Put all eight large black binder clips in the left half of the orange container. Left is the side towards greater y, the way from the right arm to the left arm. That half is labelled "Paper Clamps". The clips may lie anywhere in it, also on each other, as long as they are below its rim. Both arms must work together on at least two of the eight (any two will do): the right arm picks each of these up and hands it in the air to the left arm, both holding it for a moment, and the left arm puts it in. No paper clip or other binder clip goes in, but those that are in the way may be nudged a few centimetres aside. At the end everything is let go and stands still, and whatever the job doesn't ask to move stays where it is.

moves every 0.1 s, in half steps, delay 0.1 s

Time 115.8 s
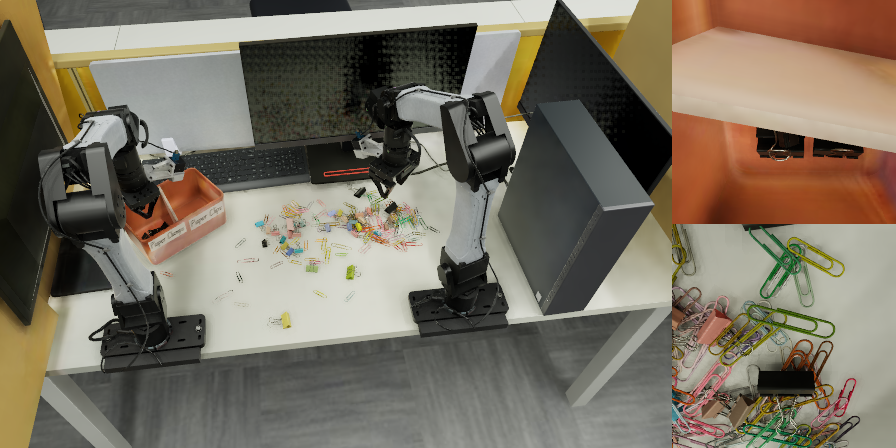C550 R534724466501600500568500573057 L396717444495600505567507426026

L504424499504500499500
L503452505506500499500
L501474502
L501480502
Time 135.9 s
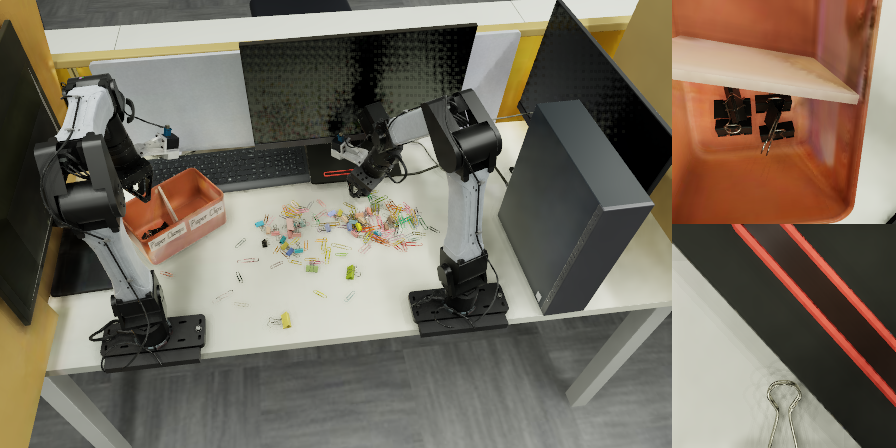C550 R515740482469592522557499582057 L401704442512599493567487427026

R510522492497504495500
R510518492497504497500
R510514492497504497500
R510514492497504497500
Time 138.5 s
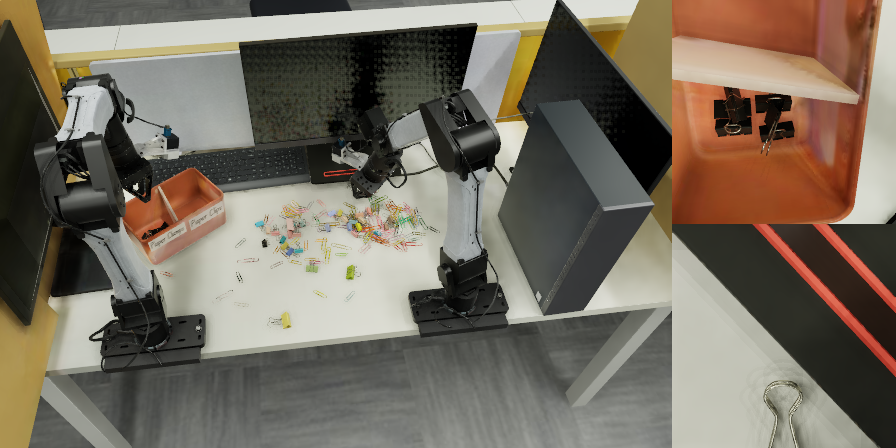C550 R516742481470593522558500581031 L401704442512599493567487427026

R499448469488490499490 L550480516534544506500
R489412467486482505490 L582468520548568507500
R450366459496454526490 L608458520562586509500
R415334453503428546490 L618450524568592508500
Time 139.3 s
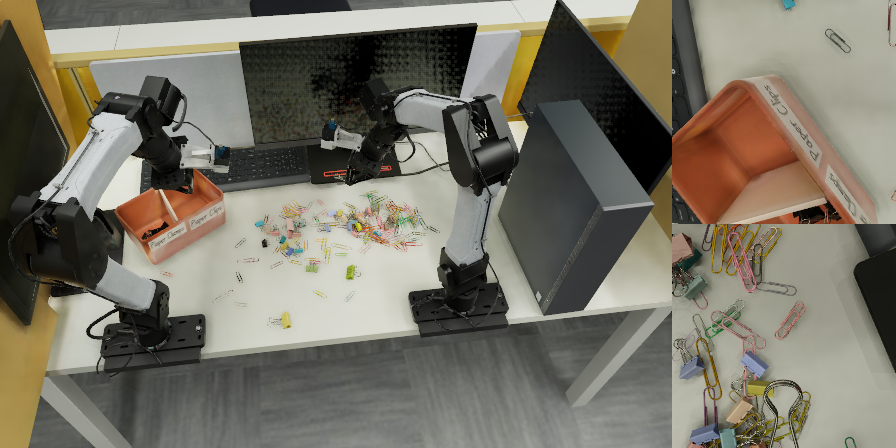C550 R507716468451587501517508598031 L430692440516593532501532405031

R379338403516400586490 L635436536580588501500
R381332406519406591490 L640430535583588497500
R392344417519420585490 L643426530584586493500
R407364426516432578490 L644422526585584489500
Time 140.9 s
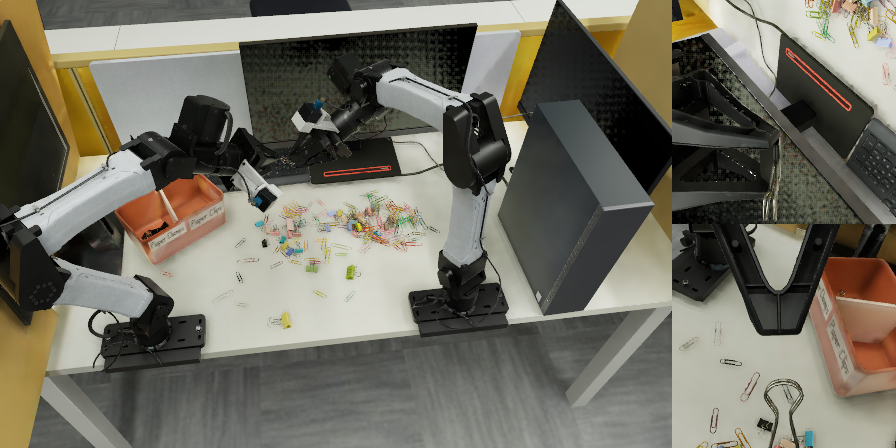C550 R480684447421549463449482584031 L472677440563557553443580482031

R498496501 L507494504
L504496501
hold
hold
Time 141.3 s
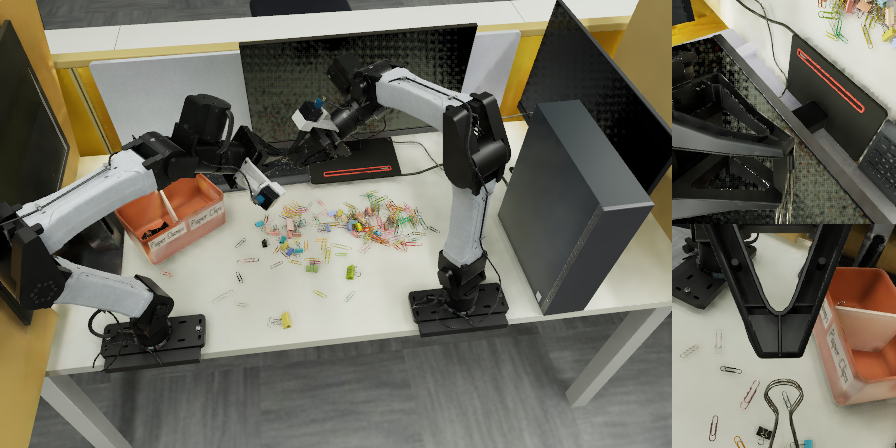C550 R480683447421548462448481584031 L473676441565554553445582484031

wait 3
L503496505
L506488510500498498500
L516490518
L523488524505498495500
L530490530508498494500
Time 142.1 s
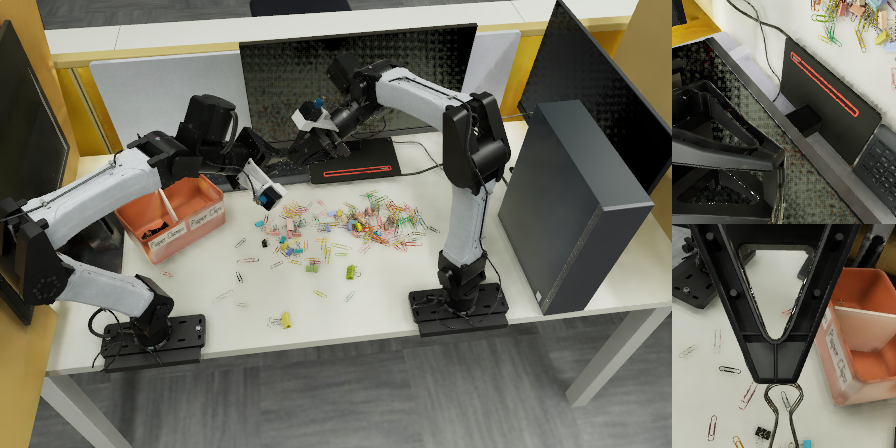C550 R480683447421548462448481583031 L474678442564556552443581483031

L531492532508498494500
L531498534508496494500
L529504534505496495500
L524504528505496497500
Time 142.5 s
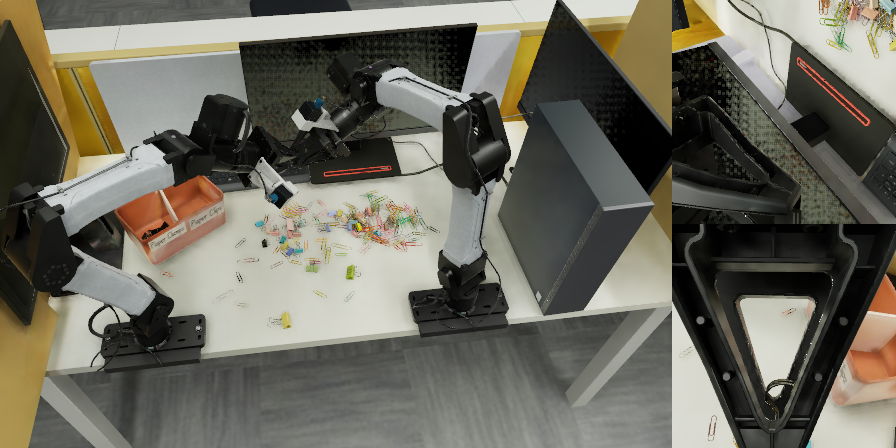C550 R480683447421548462448481583031 L479681445565555552444581484031

L521508525
L512504517
L505500514502496499500
L500498508
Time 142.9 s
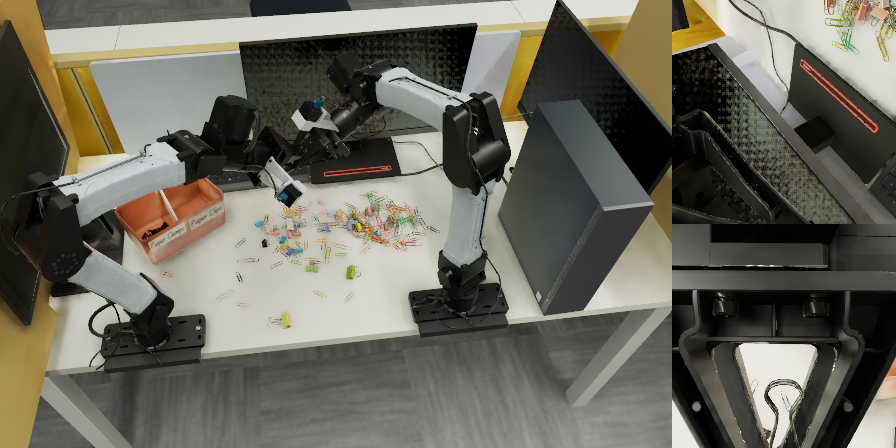C550 R480683447421548462448481583031 L483683448566555552444581485031

L498500508
L499498506
L499498506
L499498506
L499498506
L499498504500498500475
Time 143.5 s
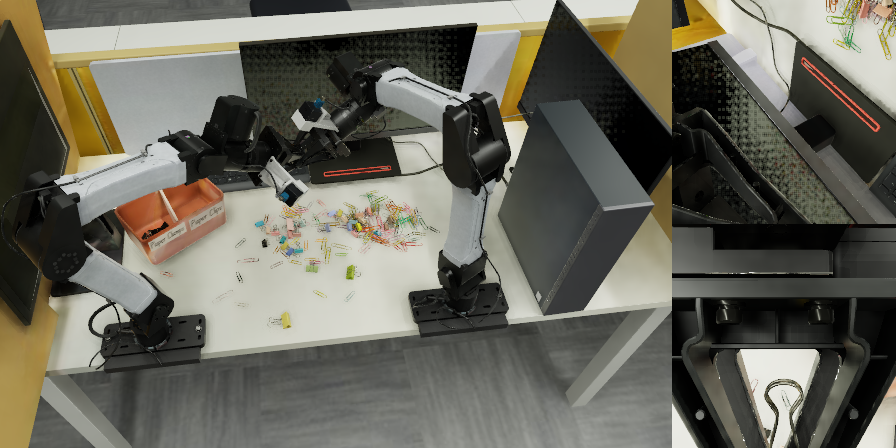C550 R480683447421548462448481583031 L483683449565555552444582484031

L500498502500498500475
L500496502500500500488
L504492501502500499494
L504492501502500499494
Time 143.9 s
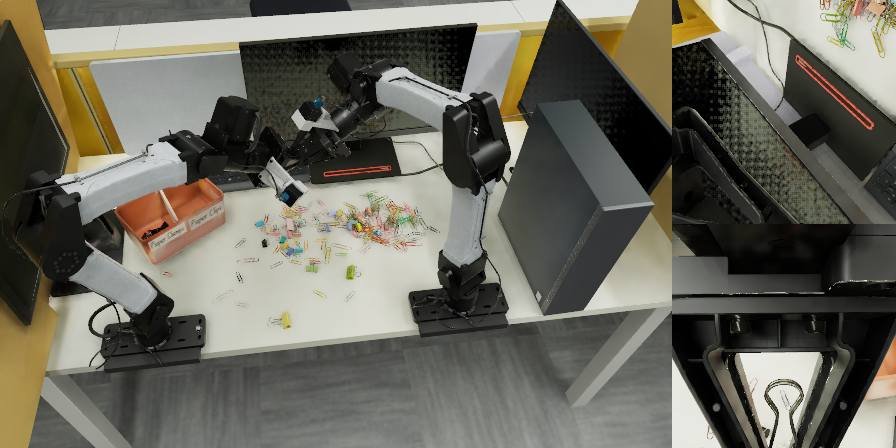C550 R480683447421548462448481583031 L482684449564556553443581483013

L504492501502500499494
L502492500
L502492500
L502492500
L502492500
L502492500
L502492500
L502492500
L502492500
L502492500
L502492500
L502492500
L502492500
L502492500
L502492500
L502492500
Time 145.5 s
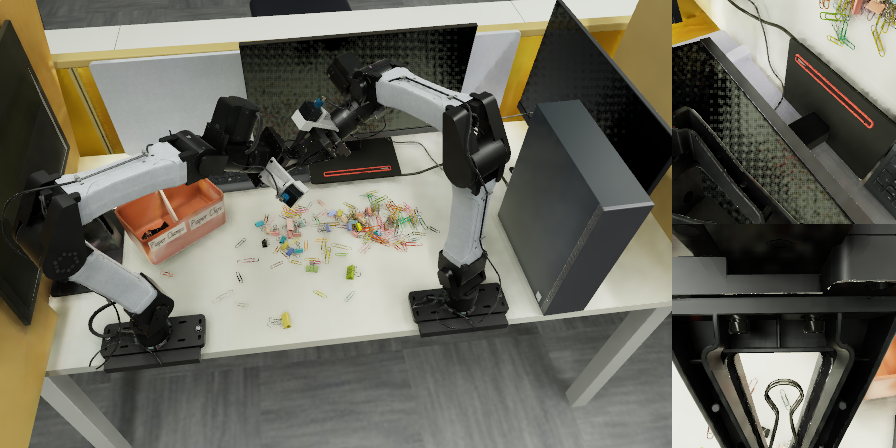C550 R480683447421548462448481583031 L482684449564556553443581483012

L502494500
L502494500
L501494502
L501494502
L502494500
L502494500
L501494502
L502494500
L502494500
L501494502
L501494502
L502494500
L502494500
L502496500
L501496502
R500502500500500498515 L501496502
R500502500500500498515 L502496500
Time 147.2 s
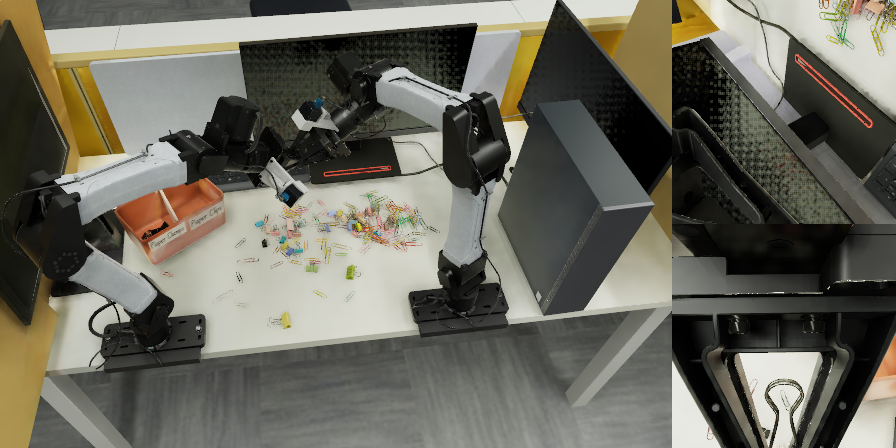C550 R480683447421548462448481583032 L482684449564556553443580483012

R500502500500502498512 L504496499
L494522492495502505490
L486548489489500514490
L484552490488500516490
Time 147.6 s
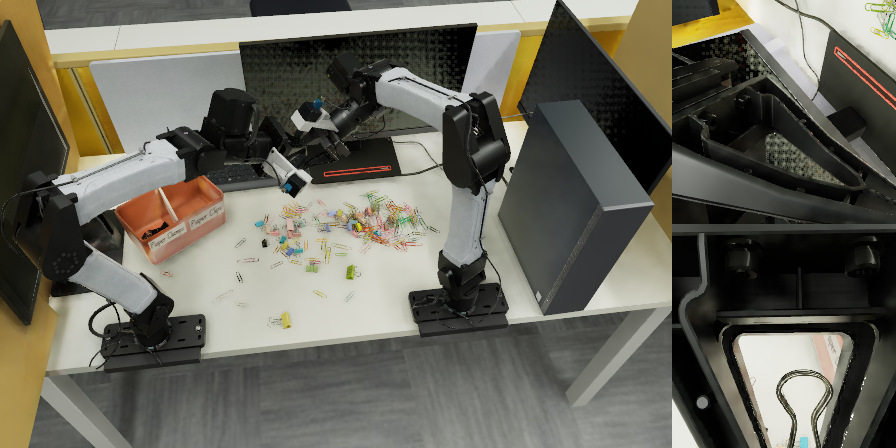C550 R480683448421549463448480583045 L485676450568548556449586489012

R506500493496500499500 L484552488488498516490
R509502490496498499500 L486546490489498514490
R526494496493498494500 L482536490489498512490
R543486502492500492500 L481522491492496508490
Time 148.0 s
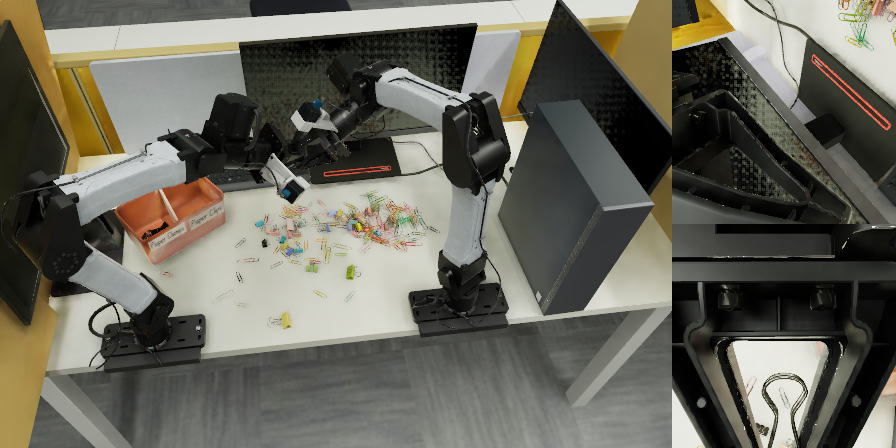C550 R480683447421549462448481583045 L483681449566553553446582485012

R572484517485518478500 L455518483484486508490
R592490530481538467500 L430514473475476509490
R613506527471562450500 L389524474461450509490
R624510515466580443500 L361538479446428512490
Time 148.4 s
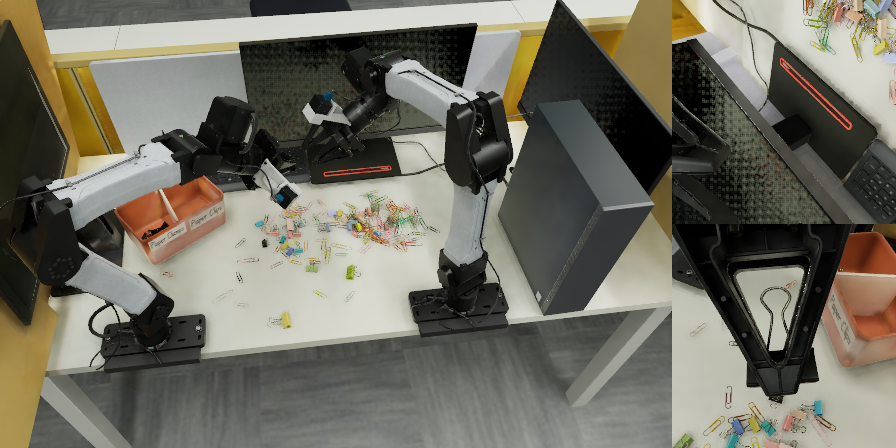C550 R489683451423555468456491589045 L477684445561561552443578475012

R633516503461590439500 L348550484436414511490
R635522501459596439500 L344552483432406508490
R637528504457600440500 L346542484437404506490
R637532504456604442500 L348536480440404502490
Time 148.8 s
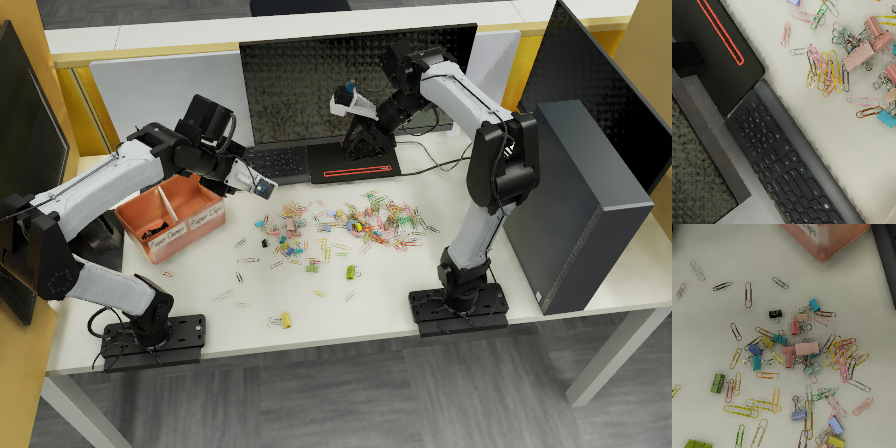C550 R508683453431571491498511599045 L455691444536579550458562433012

R639532502459608447500 L352534481440404500490
R640530500463610450500 L356538482440404500490
R640528500466612453500 L358542483441404498490
R638526500469612456500 L362542484443404497490
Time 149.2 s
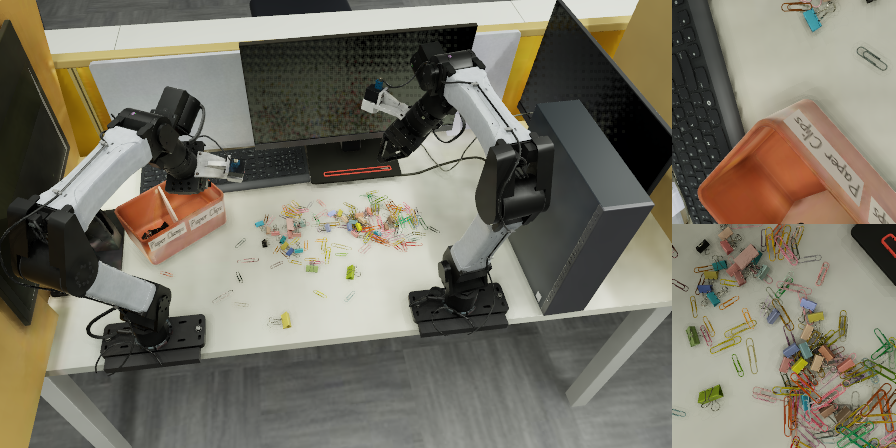C550 R528687454450586508552522583045 L431697444512592537500538407012

R637526502473614457500 L363542490450404494490
R639524502477614458500 L366542501454406493490
R637522502483612461500 L385568509465420494490
R636520500486610462500 L403592518473432493490
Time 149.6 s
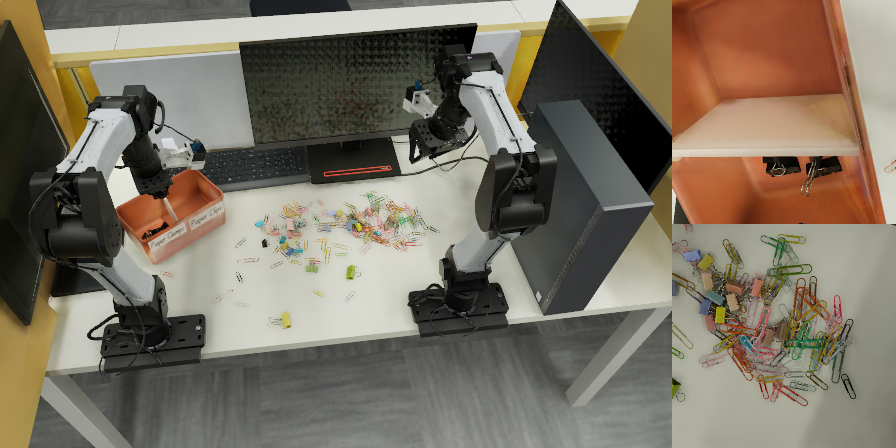C550 R547690456476596517591516539045 L407706445499599515548514414012

R616516497489594467500 L445608514484458496490
R597512497492578471500 L472616512492476498490
R564508497494550482500 L495602505498490500490
R540506495496528489500 L501588506500496500490
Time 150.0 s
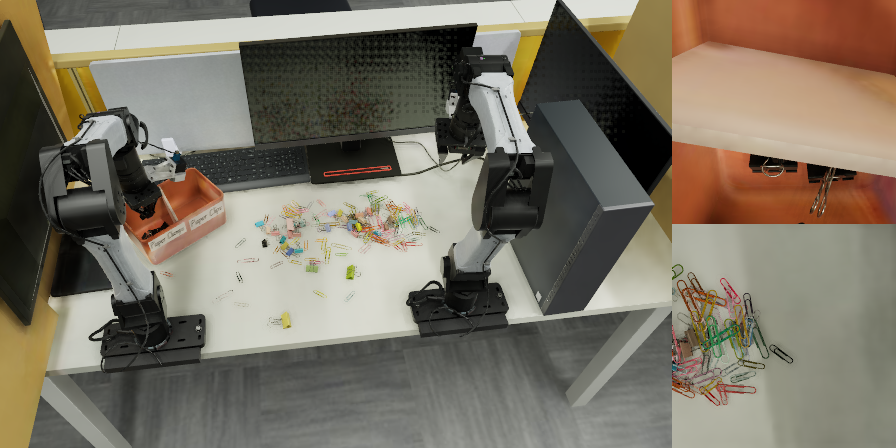C550 R563692456497598518600504496045 L398723445500600503567502426012

R522506495496514493500 L503562505500498500490
R514504493497508495500 L504546501498498500490
R514504495497506497500 L502528499496500499490
R512504495497504497500 L503516495
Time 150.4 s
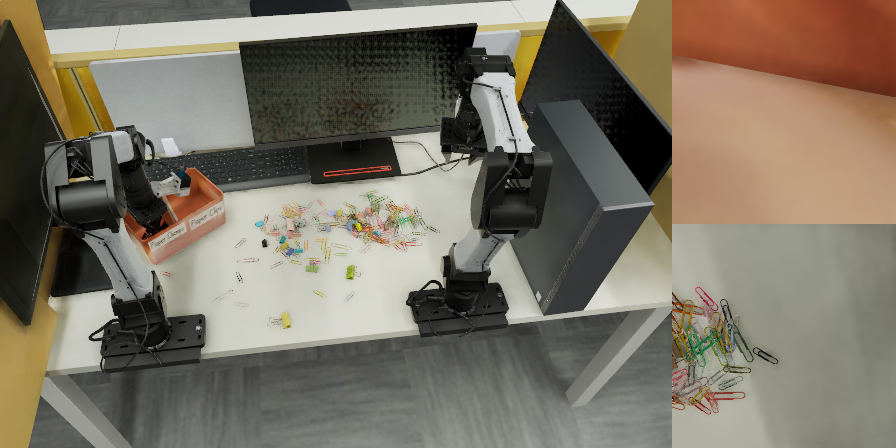C550 R565693456501598518599501488045 L398733444500600502568502427012

R509502496 L501510494
R505502497 L502508492494500501490
R503502497 L502508490494500501490
L502508490494500501490
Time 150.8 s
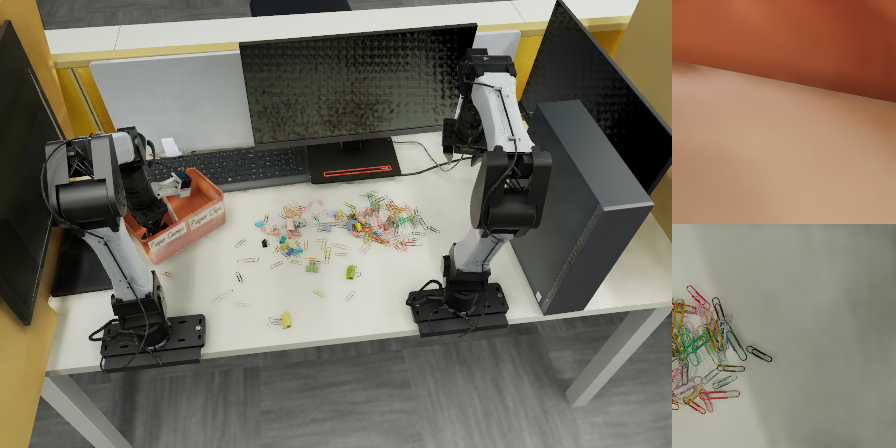C550 R566693456502599517599500487045 L398733445500600503568502427012

L502508490494500499515
L502508492494498501515
L500506492494498501512
L499502494
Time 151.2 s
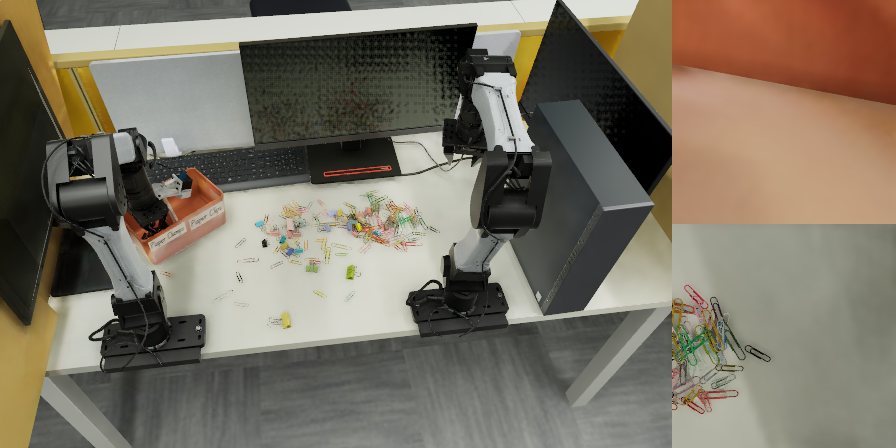C550 R566693456502599516599500486045 L398734444500600501568501427026

L499500494
L499500496
L499500496
L501500496
hold
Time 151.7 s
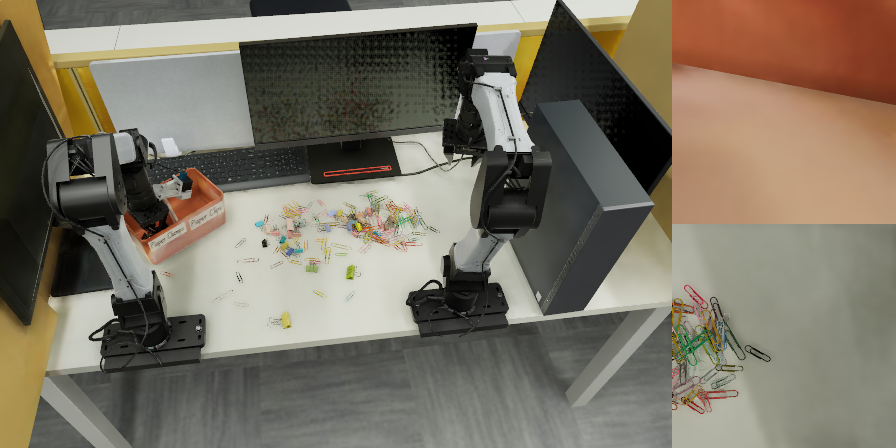C550 R566693456502599516599500486045 L398734444500600500568501427026

hold
hold
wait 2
L503486488495502497500
L506472475488502497500
